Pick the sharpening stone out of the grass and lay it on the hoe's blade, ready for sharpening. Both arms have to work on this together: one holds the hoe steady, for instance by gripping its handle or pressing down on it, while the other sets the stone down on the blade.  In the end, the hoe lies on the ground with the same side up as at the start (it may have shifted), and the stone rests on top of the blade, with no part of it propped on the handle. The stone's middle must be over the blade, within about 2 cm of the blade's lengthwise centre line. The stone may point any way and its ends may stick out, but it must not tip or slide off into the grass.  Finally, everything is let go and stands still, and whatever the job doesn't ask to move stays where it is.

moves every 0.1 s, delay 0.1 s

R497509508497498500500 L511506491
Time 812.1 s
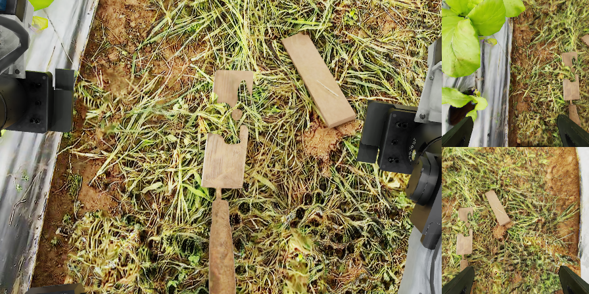C578 R558691297506587549599501487093 L446694308507589544599498490092

R493518517494496499500 L521512482498499499500
R493520518494495499500 L521509482
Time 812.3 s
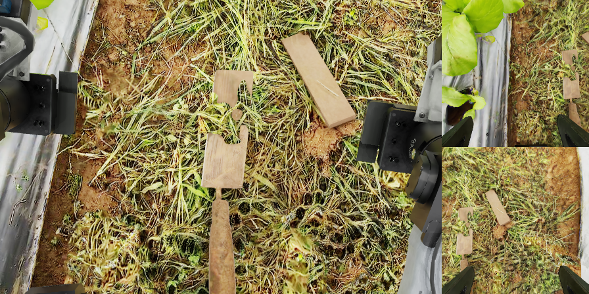C578 R557693299504588547599501489093 L449698305508591540599497488092

R493522518493495498495 L521505481502496499500
R494521517492494497495 L524508479501495499500
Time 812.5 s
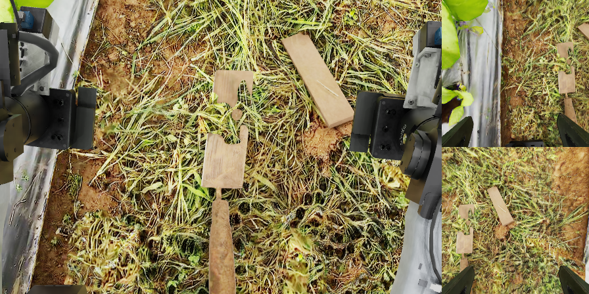C578 R556697302503590543600501492091 L453700302508591540599497488092

R492523520491492497500 L527511476500495498500
R495517517493494497500 L518506484501494498500
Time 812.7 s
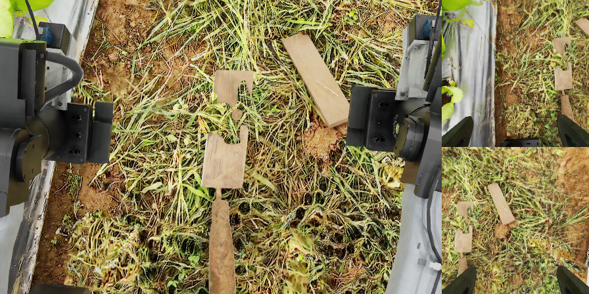C578 R554702304501593538600500496088 L459703298509592538599496487092

R496513516494493497500 L517507484501493498492
R495510517494492496500 L521510482500493498492
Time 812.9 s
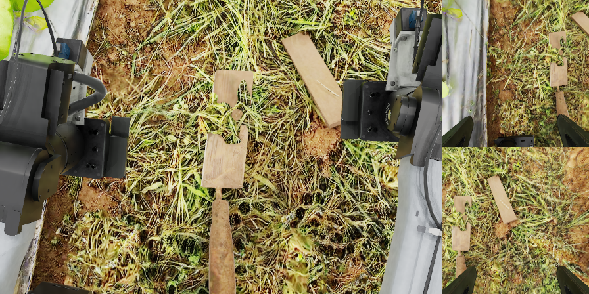C578 R553706306501595533600500499088 L462704295509592537599495488089

R494511520493491496500 L526514477499493498500
R495507515495493496500 L517508485500492498500
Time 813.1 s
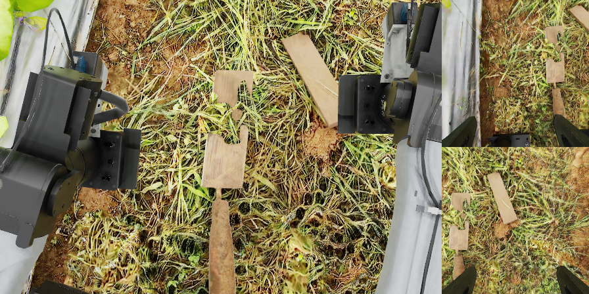C578 R552709309500596527600499503088 L467708290509593535599495488085

R496506515496493496494 L516508485500491497500
R496506515495492496494 L519511483500491497500
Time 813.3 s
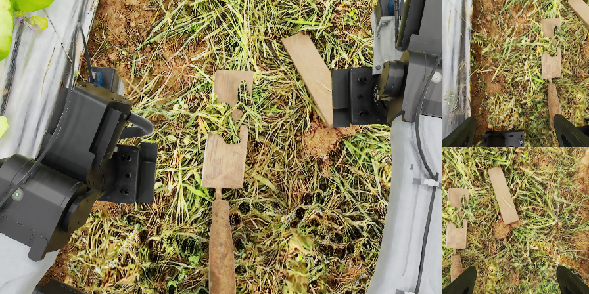C578 R552711311500597523600498506085 L470710288509594533599494490085

R495510518493490496500 L525515479499492497500
R496509515494492497500 L517509486500492497500
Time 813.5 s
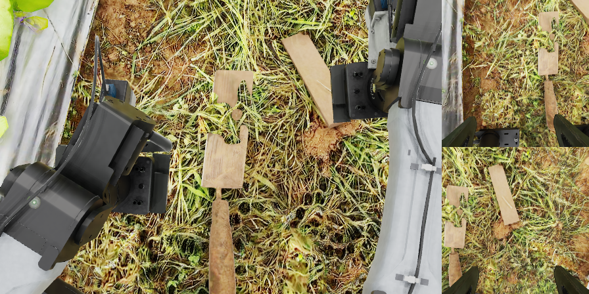C578 R551713312500598520600498509083 L474712284509594532599494490085

R496509515495492497500 L517510487500491497495
R495509516495491497500 L521512484500492497495
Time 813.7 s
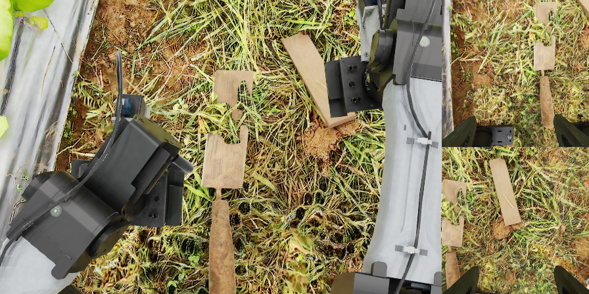C578 R550716314500599515599498513083 L477715281509595530599493492084

R494512518493490497500 L525517479499492496500
R495510514495492497500 L517512487500491497500
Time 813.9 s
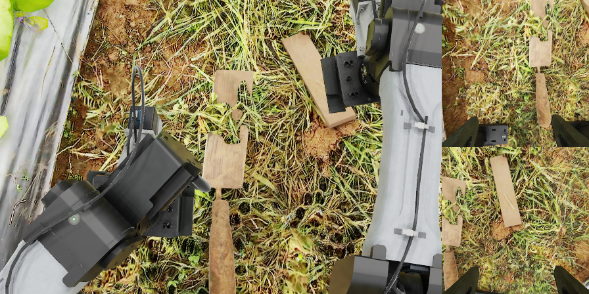C578 R549719317500600510598498518083 L483718277510595529599492492081

R496512515495492497500 L517514488499491497500
R495513516494491497500 L521517486499492497500
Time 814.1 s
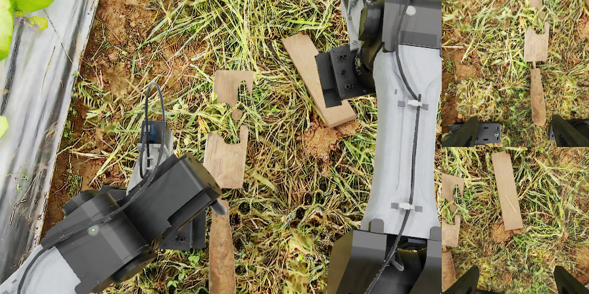C578 R549722318501600506598498521083 L485720274510595528599490495081

R494518519492490497500 L525523481498493498500
R495515515494491497500 L517516487499493498500
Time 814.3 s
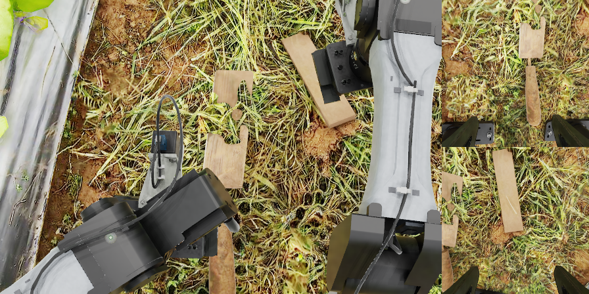C578 R548724320501600502597498524083 L489723271511596527599490496081

R495518515495492497500 L516518488499492498500
R495518515496492497500 L518520488500493498500
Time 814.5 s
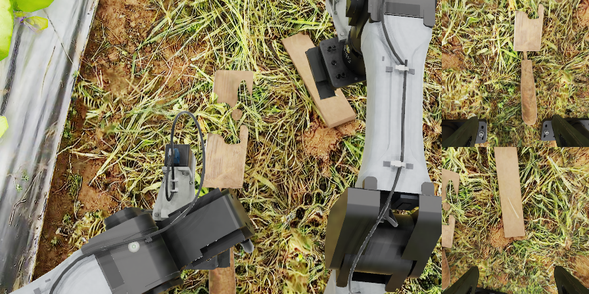C578 R547729322502600496596499529083 L492727268511596526599489498081

R495521515495492497500 L518523486499495499500
R495521514495492497500 L514520489499495499500
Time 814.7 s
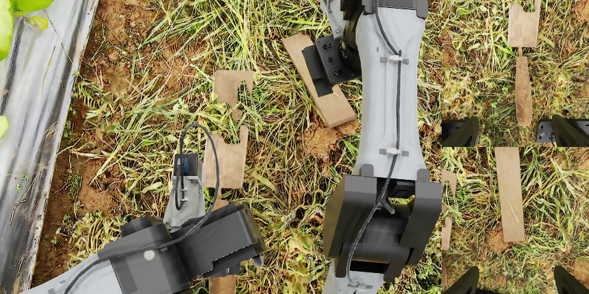C578 R547733324503600493595500532083 L496732265511596524599489499081

R497512511497494498500 L509511494501495499500
R498508509500496498500 L506511497501496499500
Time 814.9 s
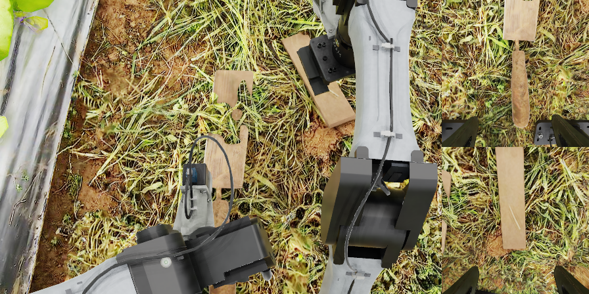C578 R546736325504599490594500534083 L497734264511596524599488500081

R498506508501497499500 L505512499502497499500
R498508507501497499500 L504513499
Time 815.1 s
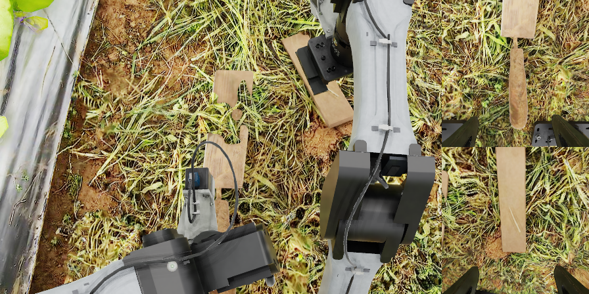C578 R546737325504599489594500535083 L498736263512596524599487502081

R497511506501497499500 L503511499
R497513504 L503508499
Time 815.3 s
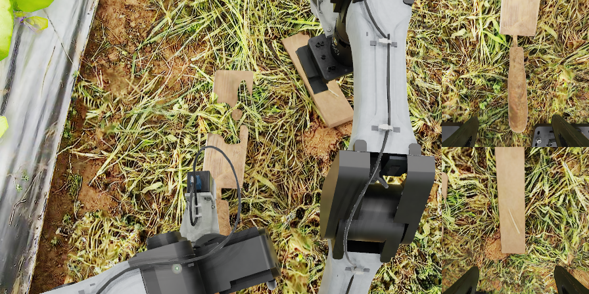C578 R546738326504599491594499535083 L499738262512596524599488502081

R497514501498498499500 L503507500
R497512501498498499500 L503508500
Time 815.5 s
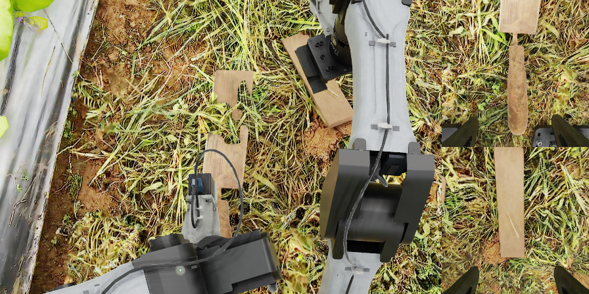C578 R546739326504599490594499535083 L499739262511596524599488502081

R497513502 L503508500
R497513501 L502506500
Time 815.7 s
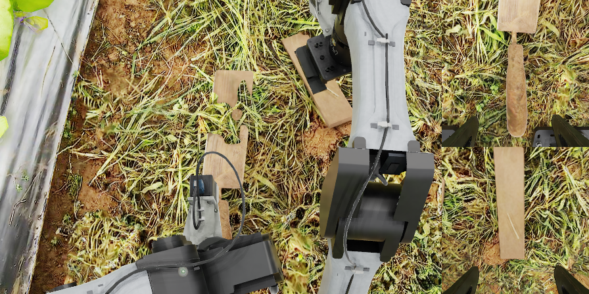C578 R546740327504599490594499535083 L500741262511596524599488503081

R497511501 L502503501
R497508500
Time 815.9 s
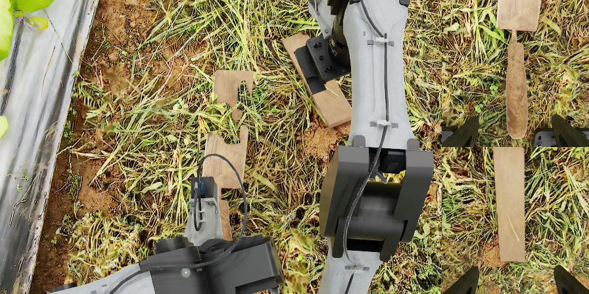C578 R546741327504599490594500535083 L500742262511596524599488503081

R498507501
R498507501
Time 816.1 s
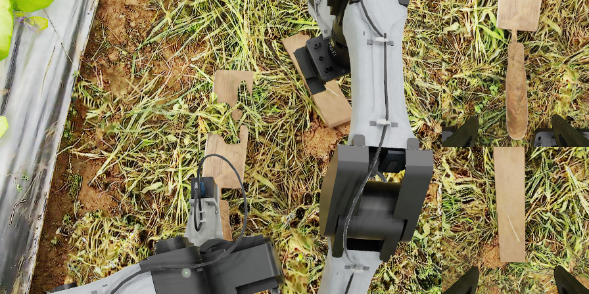C578 R546741327504599490593500535083 L500742262511596524599488503081

R498507501
R498506501
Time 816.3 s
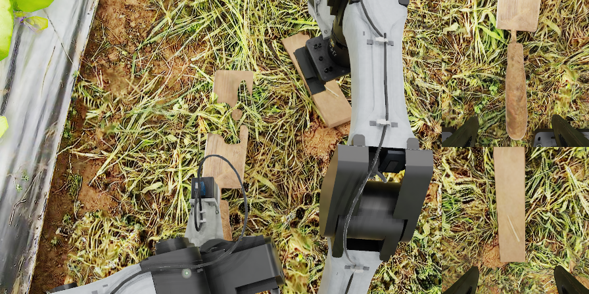C578 R546741327504599490593500535083 L500742262511596525599488503081

R498507501
R498507501
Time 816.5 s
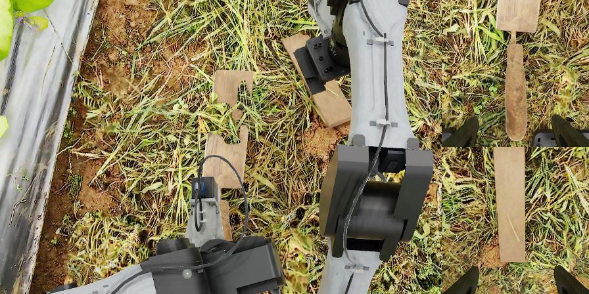C578 R546741327504599490593500535083 L500742262511596525599488503081

R498507501
R498507501
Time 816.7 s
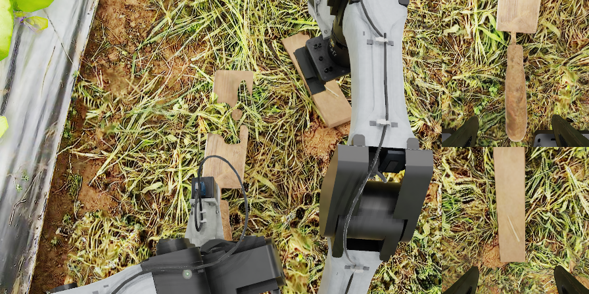C578 R546741327504599490593500535083 L500742262511596526599488503081

R498507501
R498506500
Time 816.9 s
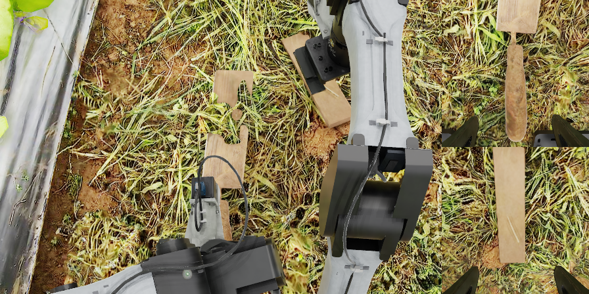C578 R546742327504599490593499536083 L500742262511596526599488503081

R498503500
hold
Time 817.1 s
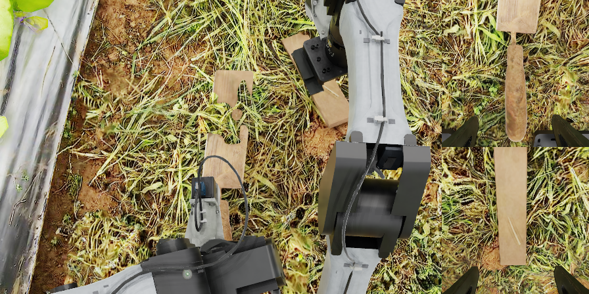C578 R545743327505599489593499537083 L500742262511596526599488503081

hold
hold
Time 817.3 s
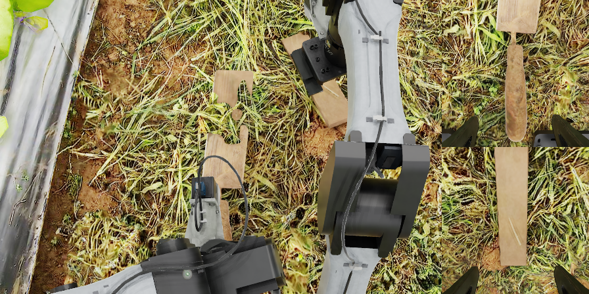C578 R545743327505599489593499537083 L500742262511596526599488503081

hold
R499509499 L503511499
R498519498 L506521499
R498516495 L502519499
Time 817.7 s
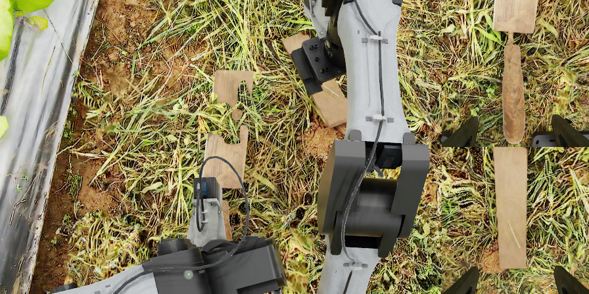C578 R545745327505599490593499537083 L502744262513596526599486503081

R498513495501500500493 L500518500499499502495
R499512498502500500493 L502516501500499500495
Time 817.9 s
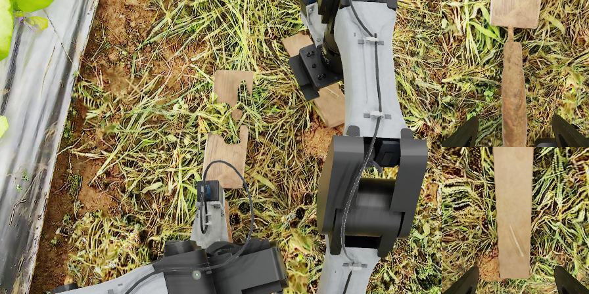C578 R545749326505599489593499537081 L502748262512596526599487503079

R499510497 L502518501
R499505498 L500516501
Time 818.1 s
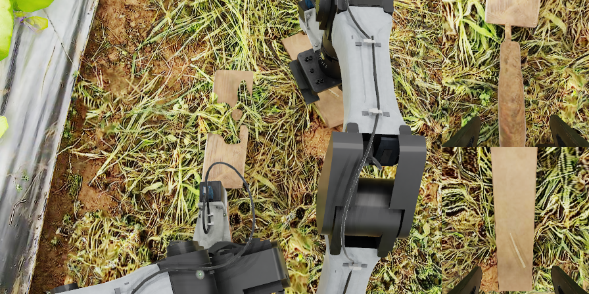C578 R545753326505599488593499537076 L503752262512596526599487503076

R499503499 L500512501
R500502499 L500509501
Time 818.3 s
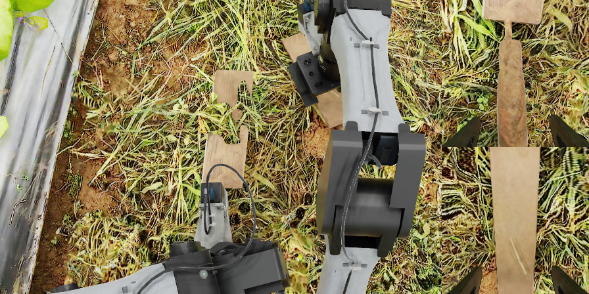C578 R545755326505599489593499537076 L503753262512596526599487503076

R500501500 L500508501
R500501500 L500508502
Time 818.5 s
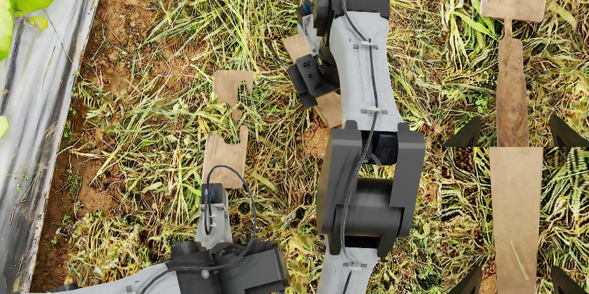C578 R545756325505599489593499538076 L503755262512596526599487503076

R500502499 L499509502
R500501500 L499508502
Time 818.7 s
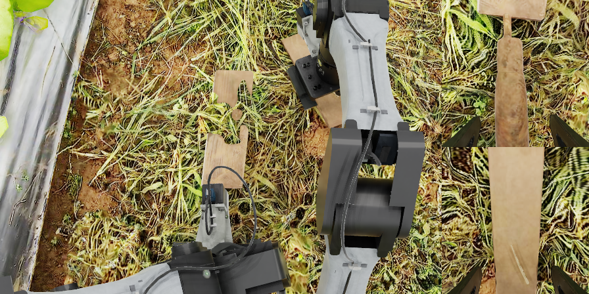C578 R545757325505599489593499538076 L503756262512596526599487503076

L498505502
R500497500 L499502501
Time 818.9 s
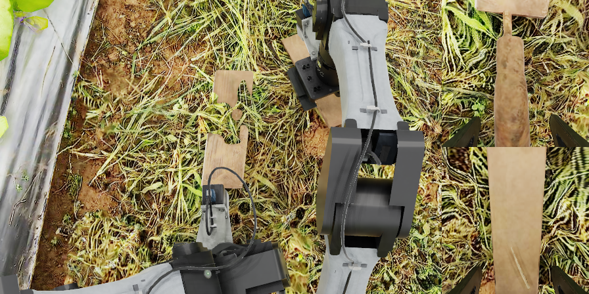C578 R545758325505599489593499538076 L503758262512596526599487503076

R500497500
R500497500
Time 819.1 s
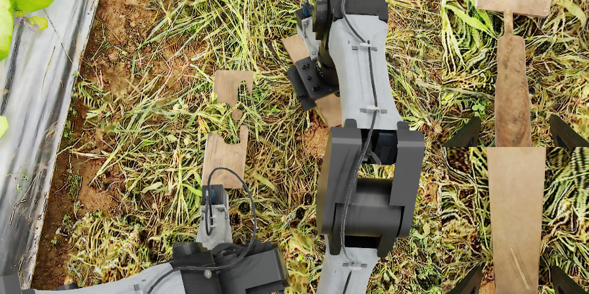C578 R545758325505599489593499538076 L503758262511596526599488503076

R500496501 L499500502
R500496500 L499500502
R500496500
R500496500
R500496501
R500496501
R500496501
R500496501
R500496501
R500493501
R500491501
R500491501
R500491502
R500491503
R500491503
R500491503
R500491503
R500491503
R500491503
R500492504503501500500
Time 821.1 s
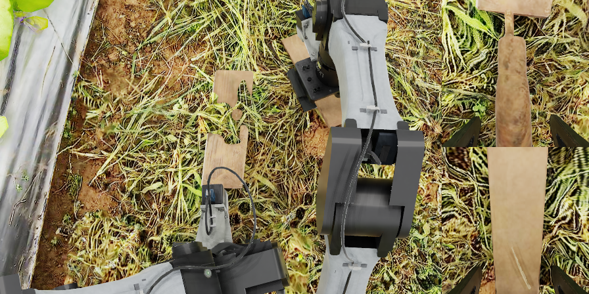C578 R544758325505599489593499538076 L503758262511596526599488503076

R500493504503501500500
R500495503
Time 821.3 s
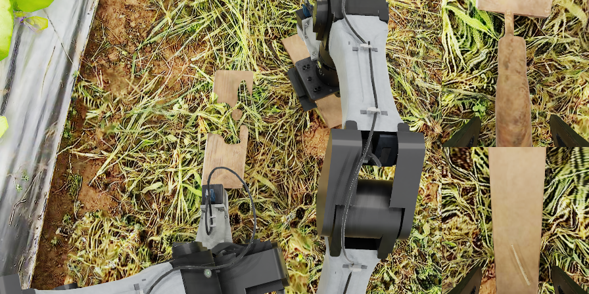C578 R545757325505599490593499538076 L503758262511596526599488503076

R500497503
R500498503
